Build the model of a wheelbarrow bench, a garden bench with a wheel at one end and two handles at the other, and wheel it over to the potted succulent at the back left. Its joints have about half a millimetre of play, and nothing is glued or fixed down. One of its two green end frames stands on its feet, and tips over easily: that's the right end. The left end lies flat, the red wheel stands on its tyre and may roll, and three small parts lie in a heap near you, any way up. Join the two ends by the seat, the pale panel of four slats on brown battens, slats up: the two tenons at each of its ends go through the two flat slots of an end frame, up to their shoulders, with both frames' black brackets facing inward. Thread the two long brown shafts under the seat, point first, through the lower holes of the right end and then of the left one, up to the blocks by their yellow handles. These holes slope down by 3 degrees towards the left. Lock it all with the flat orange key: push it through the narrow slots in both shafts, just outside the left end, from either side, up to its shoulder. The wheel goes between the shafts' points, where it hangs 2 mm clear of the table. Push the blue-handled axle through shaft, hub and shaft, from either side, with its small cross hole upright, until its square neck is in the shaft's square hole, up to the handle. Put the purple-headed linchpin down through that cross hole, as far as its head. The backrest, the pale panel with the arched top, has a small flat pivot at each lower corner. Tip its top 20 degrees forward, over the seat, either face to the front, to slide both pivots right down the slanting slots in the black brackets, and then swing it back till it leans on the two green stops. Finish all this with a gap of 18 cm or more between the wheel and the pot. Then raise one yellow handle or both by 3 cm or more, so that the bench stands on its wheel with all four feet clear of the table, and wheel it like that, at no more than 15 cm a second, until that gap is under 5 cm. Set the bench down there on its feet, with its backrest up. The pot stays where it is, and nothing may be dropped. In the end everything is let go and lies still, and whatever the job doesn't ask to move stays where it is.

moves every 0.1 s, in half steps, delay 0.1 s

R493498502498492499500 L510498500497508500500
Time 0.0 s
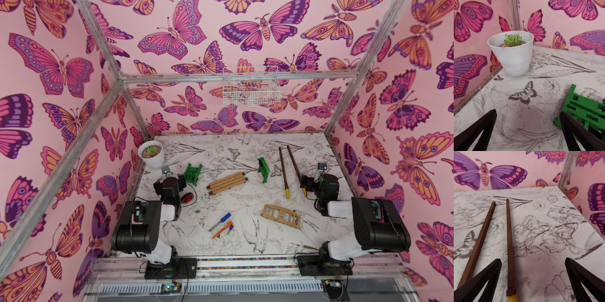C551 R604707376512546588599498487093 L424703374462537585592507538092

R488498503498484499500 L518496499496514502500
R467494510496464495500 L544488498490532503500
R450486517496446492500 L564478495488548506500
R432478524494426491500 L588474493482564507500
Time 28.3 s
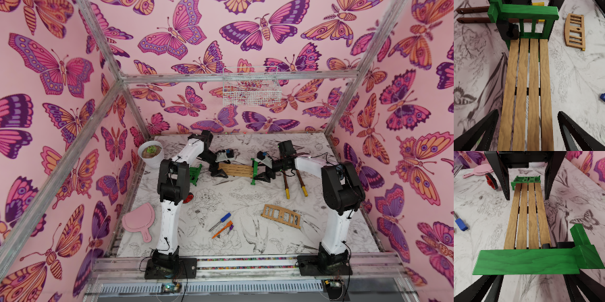C551 R531703380418556510514502599080 L499703383569571487485497401087

L458446509
L442444511501486498500
L431454506498474499500
L422482497494454495500
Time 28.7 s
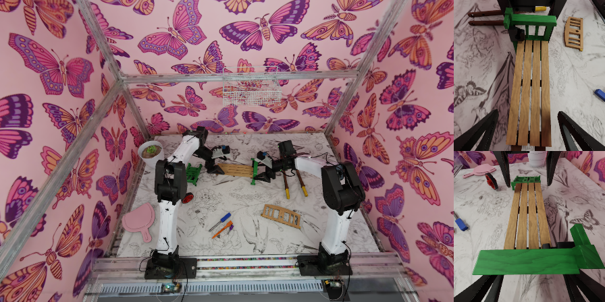C551 R531703380418556510514502599080 L491696385570571492491497400087

L419502502494438495500
L419518512495426494500
L418522529500418493500
L416524539502412494500
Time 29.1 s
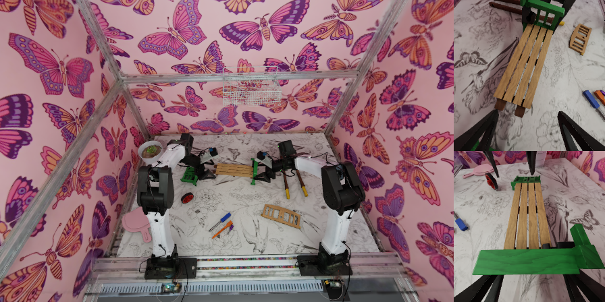C551 R531703380418556510514502599080 L478699378571570508524488404087

L412524544504408495500
L406522549504406498505
L403520550506406499505
L398520549504404501500
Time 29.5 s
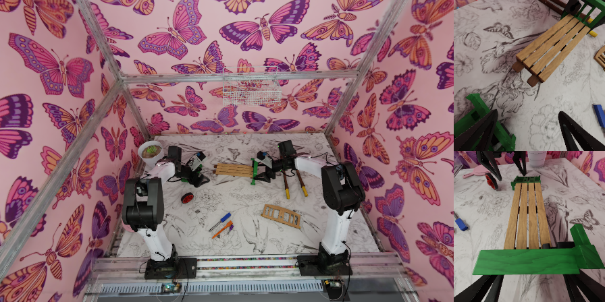C551 R531703380418556510514502599080 L466705377563570534562482423091

L395520546504402501500
L396516545504408501500
L400512543504412501500
L416502542508430503500
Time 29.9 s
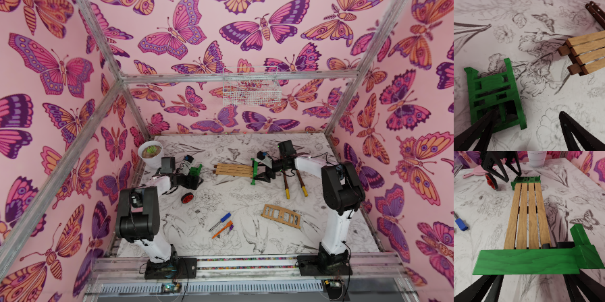C551 R531703380418556510514502599080 L454711378544572554587479457091

L432498537509446504500
L450490533511464506500
L463490530510476507500
L471488526510484507500
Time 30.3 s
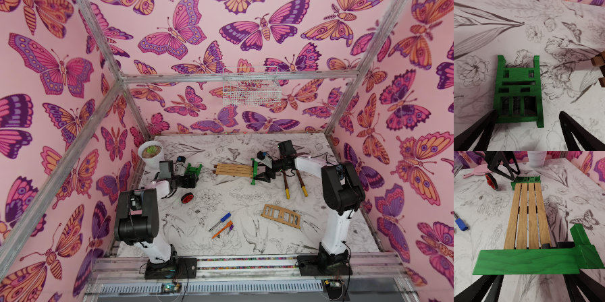C551 R531703380418556510514502599080 L449712379534572561594478474091

L475490524510488507500
L477490520510490507500
L477490520510492507500
L481494516505494506500
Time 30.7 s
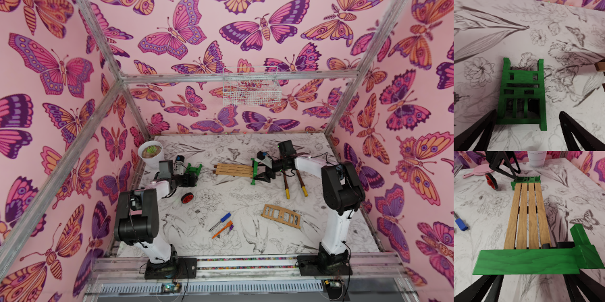C551 R531703380418556510514502599080 L447711381531571563595480476091

L487496510504496505500
L494498505
L498498506
hold
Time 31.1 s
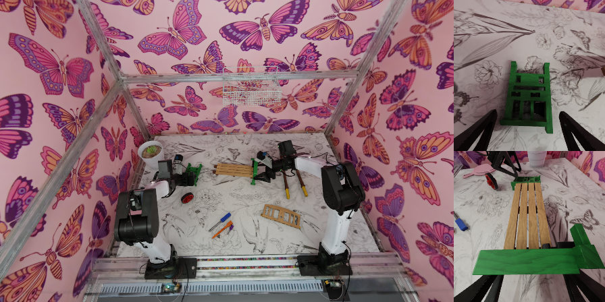C551 R531703380418556510514502599080 L445710382528571565596482478091

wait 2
L505500504
L508504506
L510510513
L513514520
L515524524500502500500
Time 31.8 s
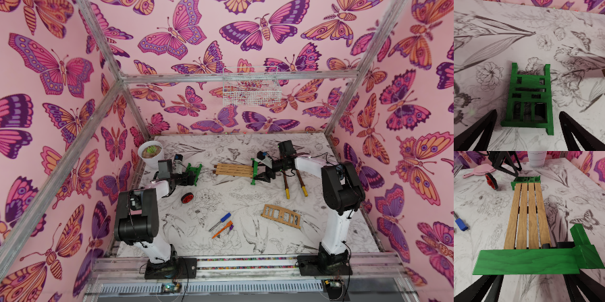C551 R531703380418556510514502599080 L445711383527570566596483478091

L518528526
L516522519
L514518521
L514516521501502498500
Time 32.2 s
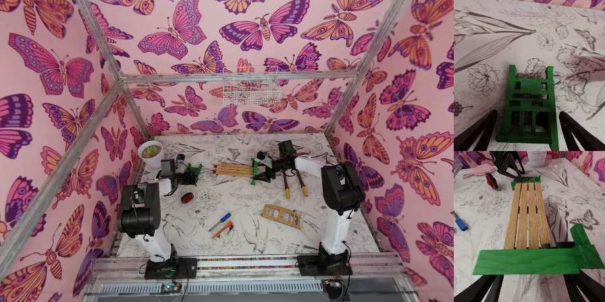C551 R531703380418556510514502599080 L447714386528571565596483478091

L514518521
L513516512
L514516511
L515514514
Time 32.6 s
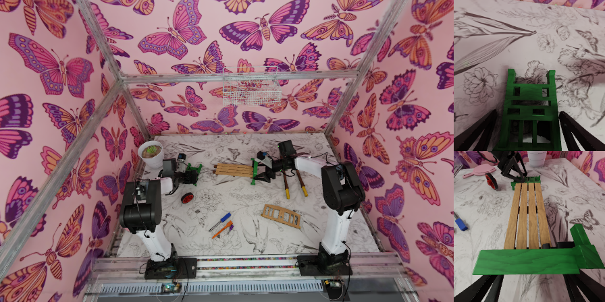C551 R531703380418556510514502599080 L447716388528570566596483477091

L515518516
L512518511
L511516508
L511514506500502500500
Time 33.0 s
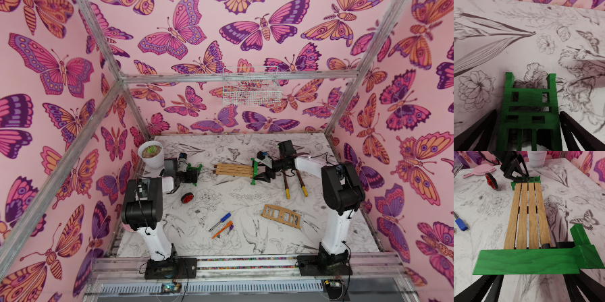C551 R531703380418556510514502599080 L448717390528570566596483477091

L511512506
L510512503
L509512502
L510512500
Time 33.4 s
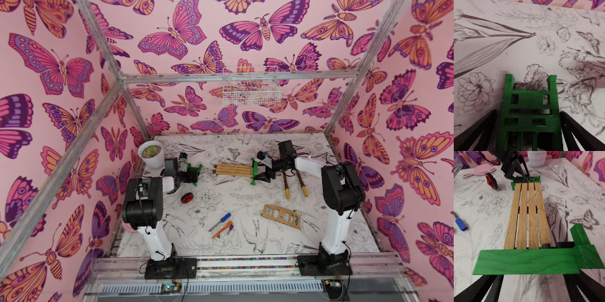C551 R531703380418556510514502599080 L448717391528569566596483477091

L510512500
L508510499
L504504501
hold
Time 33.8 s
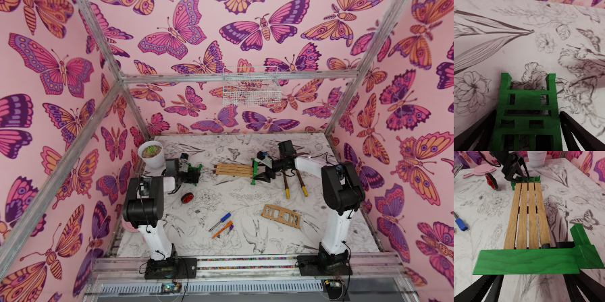C551 R531703380418556510514502599080 L449719390529570565595483476091

hold
hold
hold
hold
L500502500498500499460
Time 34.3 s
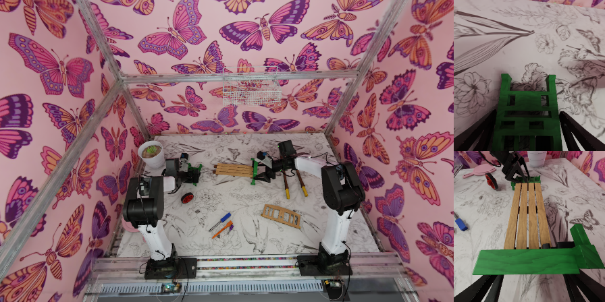C551 R531703380418556510514502599080 L449718391529570565596483476091

L500500500500500500460
L501500498500500500460
L501500498500500500460
L501500498500500500460
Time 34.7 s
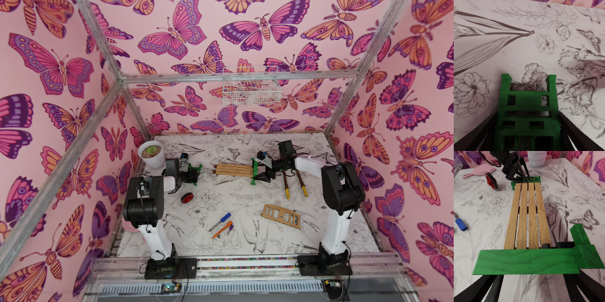C551 R531703380418556510514502599080 L449718391529570565596483476079

hold
L500492497
L500486497
L500464497
L500442497
L502426497494496498490
L504412498490492493490
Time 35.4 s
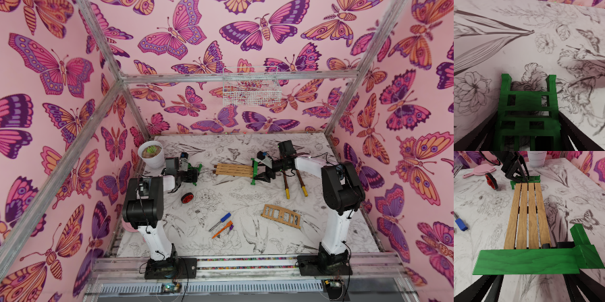C551 R531703380418556510514502599080 L449715391529571564596482477079

L510428497475482486490
L511454488460472477490
L516482479442460471490
L516502472429454464490
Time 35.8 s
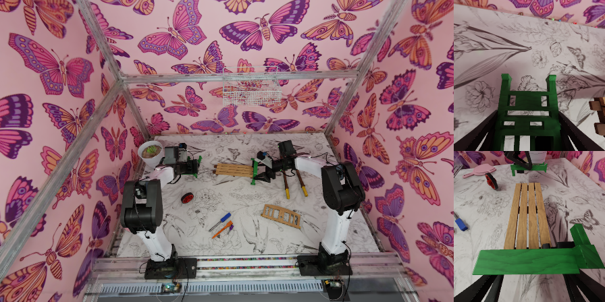C551 R531703380418556510514502599080 L452703395529574560595472489079

L517520468420448463490
L517532460414446461490
L518532453413446460490
L519524454412446457490
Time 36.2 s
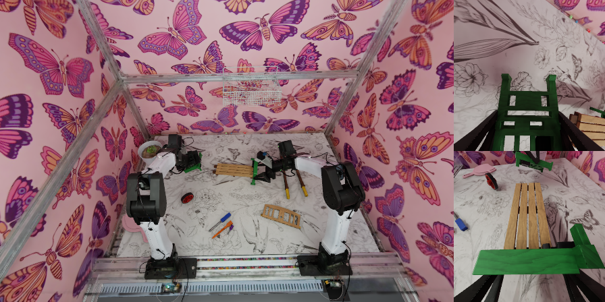C551 R531703380418556510514502599080 L454703396531586541588458523079

L522516454414446455490
L525512454414446455490
L527508448412446454490
L524506448411444456490
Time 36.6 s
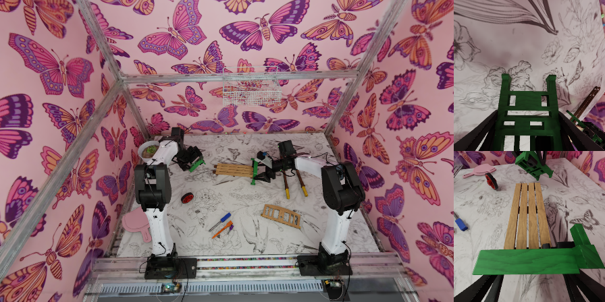C551 R531703380418556510514502599080 L458705397541589520569456558079

L524502448409444454490
L523498450409444454490
L526496449410444453490
L528492449410446453490
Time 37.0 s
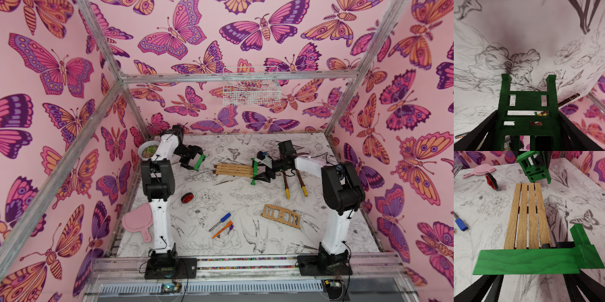C551 R531703380418556510514502599080 L461706397555584503543469585079

L537492450418452459490
L545492454428460463490
L552496454444472471490
L556498459458480479490
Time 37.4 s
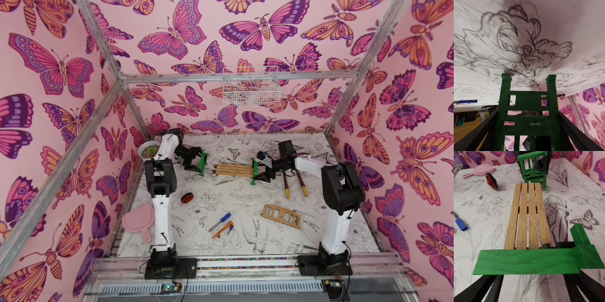C551 R531703380418556510514502599080 L466707395567574494521489597079

L555500464469488484490
L554500465477492488490
L538490473484494491490
L526490475488496493490
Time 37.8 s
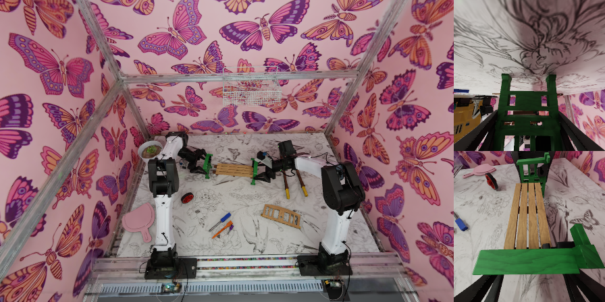C551 R531703380418556510514502599080 L472709392571570491516497599079

L521490476489498494490
L516488475489500494490
L515490476491502496490
L514488475491502496490
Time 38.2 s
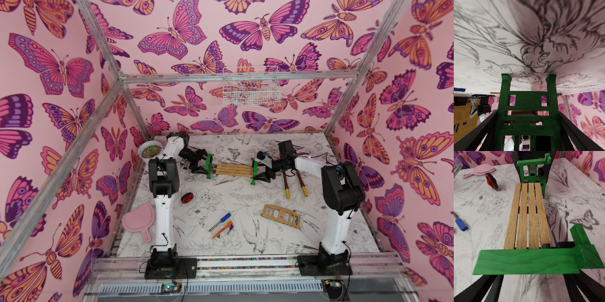C551 R531703380418556510514502599080 L473709393571570491514497599079

L514488475491502496490
L512488477491502496490
L510490477491500496490
L506490479492500497490
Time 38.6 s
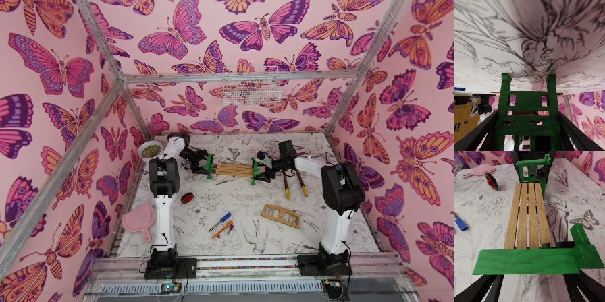C551 R531703380418556510514502599080 L475709391572569490515498599079

L501490486494500498490
L497488490
L496488492
L495490496
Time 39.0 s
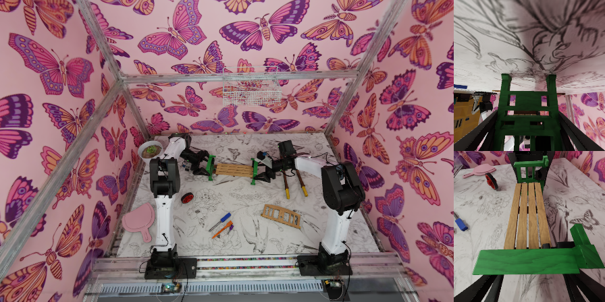C551 R531703380418556510514502599080 L475709390572568488516501599079

L496490499
L497490500
L498490503
L496492505
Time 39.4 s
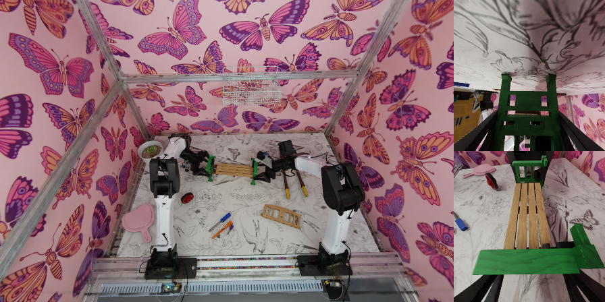C551 R531703380418556510514502599080 L475708389572568487516502599079

L498496503
L499498504
hold
hold
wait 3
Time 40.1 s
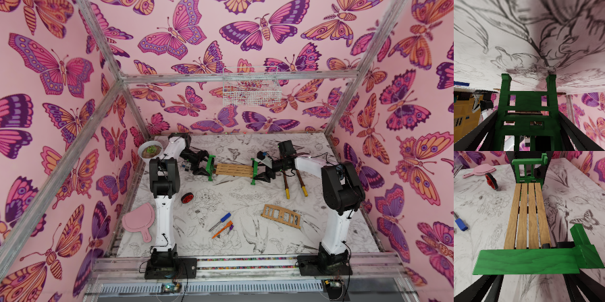C551 R531703380418556510514502599080 L475708389572568488516501599079

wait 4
L501504498
L501504498
L505506496498500499490
L508508496
L508508496
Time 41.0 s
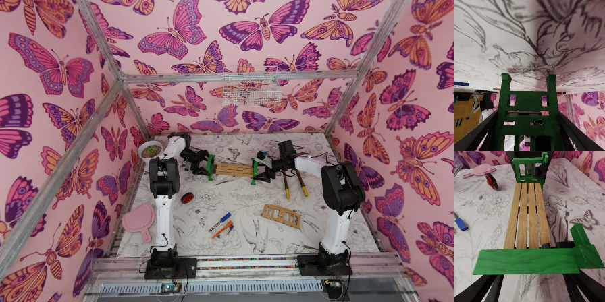C551 R531703380418556510514502599080 L476707389573568488516501599079

L508508496
L505508496
L505506496
L505506496
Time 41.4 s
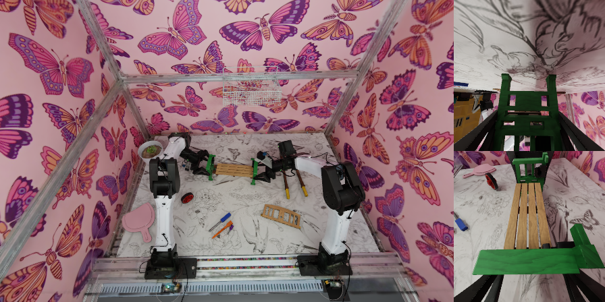C551 R531703380418556510514502599080 L476708390573567488516500599079

L505506496
L504506495
L504502495
L504500498
L503496500
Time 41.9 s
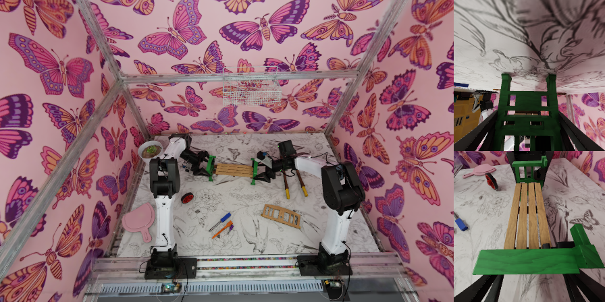C551 R531703380418556510514502599080 L476709389573567487516502599079

L502496501
hold
hold
hold
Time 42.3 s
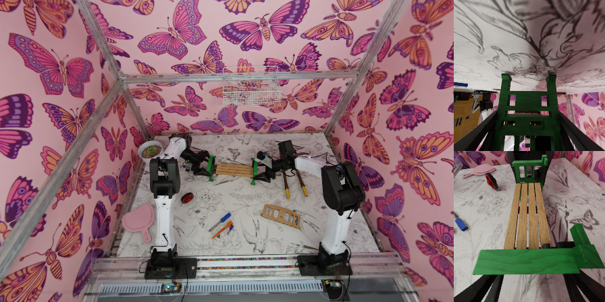C551 R531703380418556510514502599080 L476709389573567488515501599079

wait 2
L502498501
L504498501
L504498501501500498490
L506496502
L504496501
L506498499
L504498498
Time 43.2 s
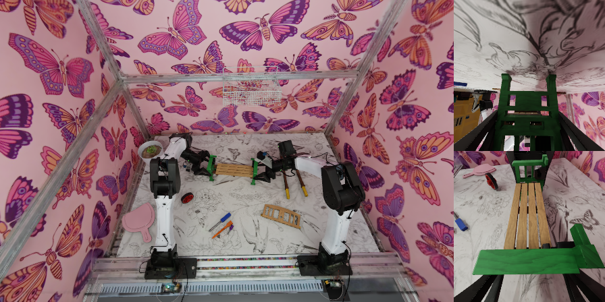C551 R531703380418556510514502599080 L477708389573567488515501599079

L504500498
L506500499
L506500499
L508500499
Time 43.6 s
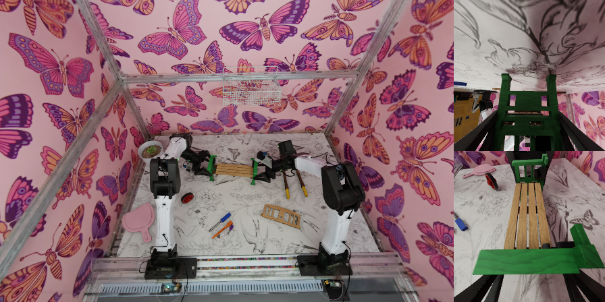C551 R531703380418556510514502599080 L477708389573567488515501599079

L511500498
L511500498
L508500499
L506500499
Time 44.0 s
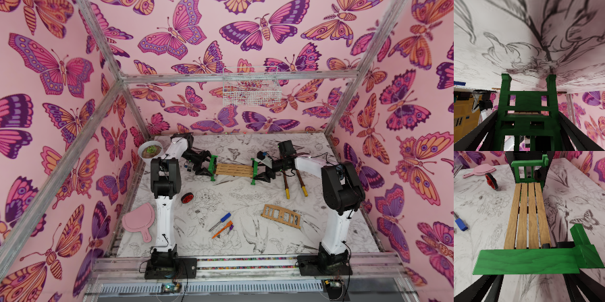C551 R531703380418556510514502599080 L479708389573567488516501599079

hold
hold
hold
hold
L504500501
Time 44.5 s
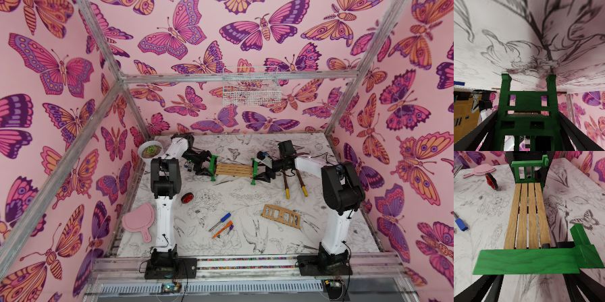C551 R531703380418556510514502599080 L479708389573567488515501599079

L506500499
L510500500
L511500498
R500502500 L513498500
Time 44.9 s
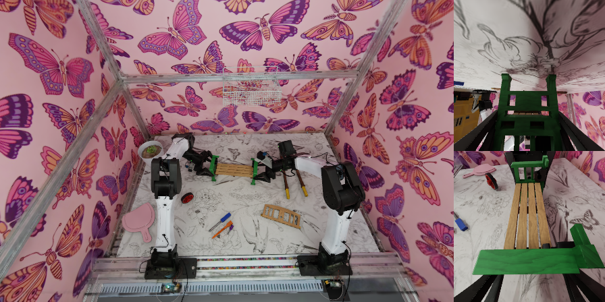C551 R531703380418556510514502599080 L480708388573567488516501599079

R498502499 L513498500
R497506498 L510498500502500504490
R495510496502498501490 L506498499
R496516495 L501500498502498507490
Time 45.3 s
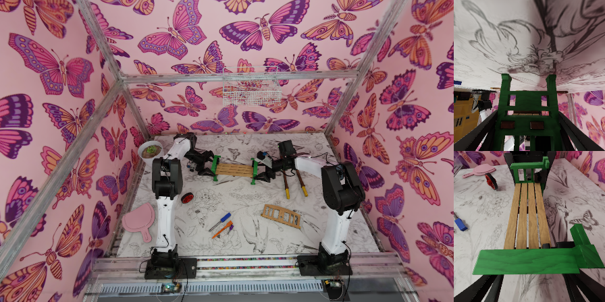C551 R531703381418556511514502599080 L482707388573567488515500599079

R495520494 L500504497502500507490
R496522492 L500510497502500507490
R496522495 L501512498501500506490
R496522495 L501514498
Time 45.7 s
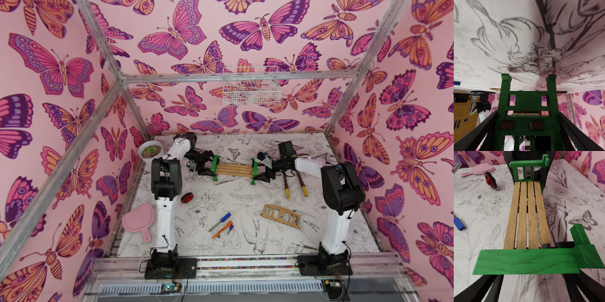C551 R531704381417555511514500599080 L482707388572568490515499599079

R496520495 L502512501
R496520492 L502508501
R496518492 L503508500
R496518492 L501508498
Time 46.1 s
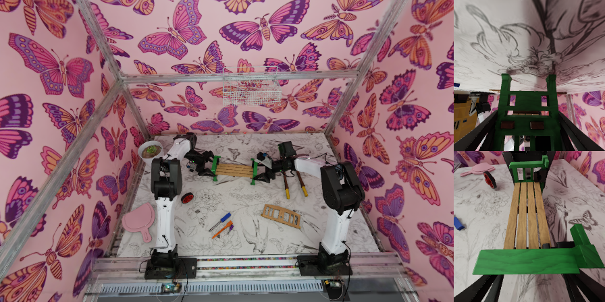C551 R531704381417555512514500599080 L482708388572569490514499599079

R496516492 L501508498
R496516492 L501506498
R496516492 L501506498
R498510493 L501504498
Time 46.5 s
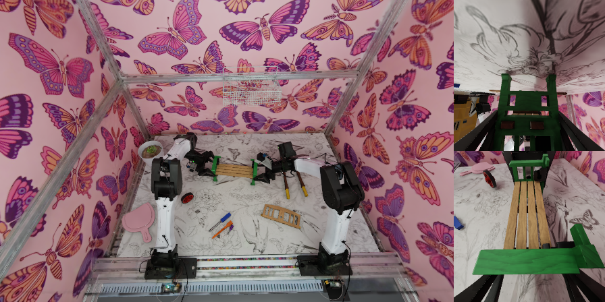C551 R531706381417555511514501599080 L482708388571569490515499599079

R496504495
R495500496
R497500498
R498500496
R498500496
R497500498
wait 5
R498500499500498500514
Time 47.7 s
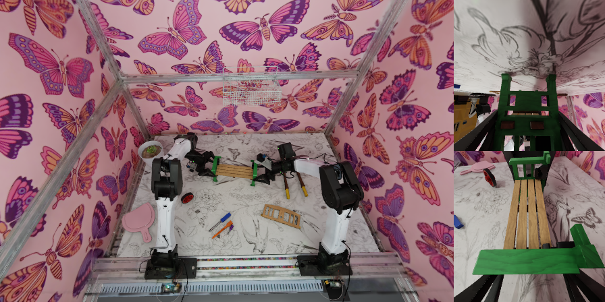C551 R531706380418556511514501599080 L482709388571570490515499599079

R498500499500498500513
R498500499500498500512
R505500504
R512502507 L496502502
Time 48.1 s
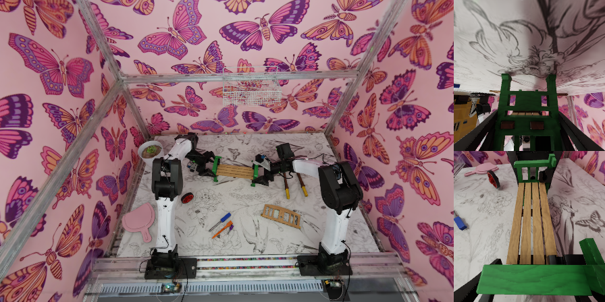C551 R529706379417555509511502599092 L483708388571570489515500599079

R512502507 L496502502
R511502506 L496502502
R506502505 L496502502
R511500506 L496502502
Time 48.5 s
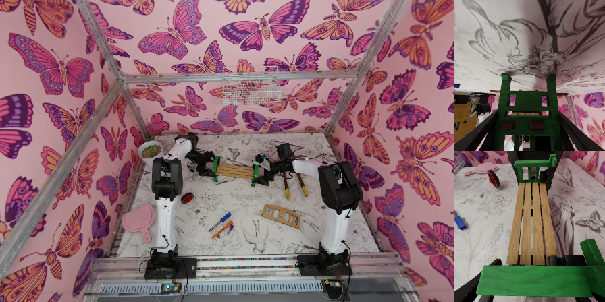C551 R529706379417555509511501599092 L483708388571570489515500599079

R512498507500504497500
R519494504
R524488501
R538476496501504498500
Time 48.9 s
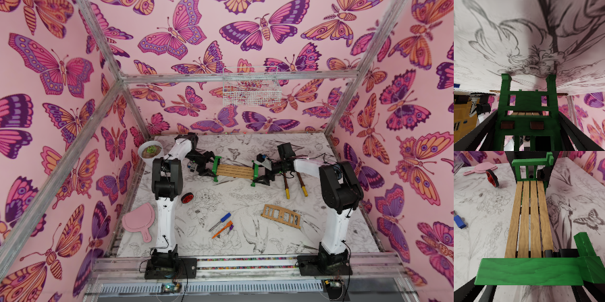C551 R531707379417555509513502599092 L483708388571570489515500599079

R548462493501506498500
R558454483498520496500
R560448473496530495500
R558466459490550490500
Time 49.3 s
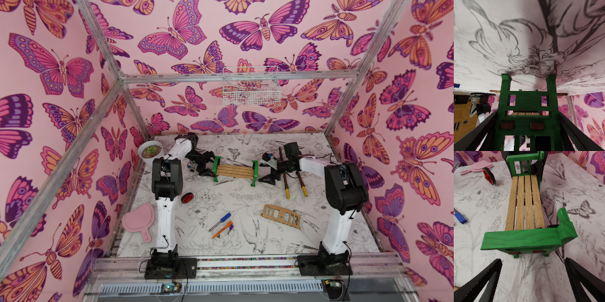C551 R540704378419557514520504598092 L483708388571570489515500599079

R557486460486564485500
R561502466484578481500
R564506478484588481500
R565504484486592479500
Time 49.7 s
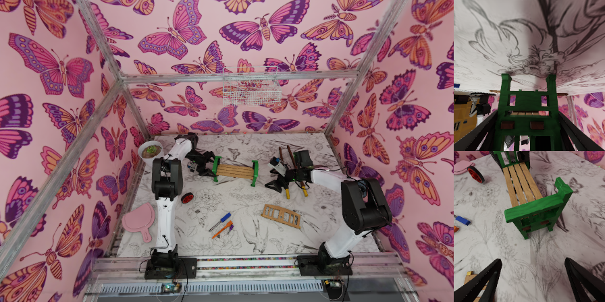C551 R549705368432566530549511586092 L483708388571570489515500599079

R566504485487594480500
R572506484487596480486
R577508480487600480486
R578510476486600479482
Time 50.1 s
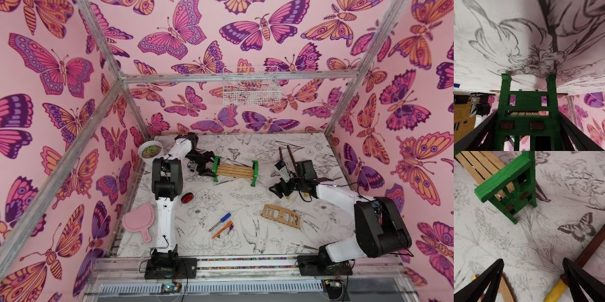C551 R557707363456577547580511558079 L483708388571570489515499599079

R583514470484600478489
R581516466484596478483
R582518461486592479488
R570514467490574483473
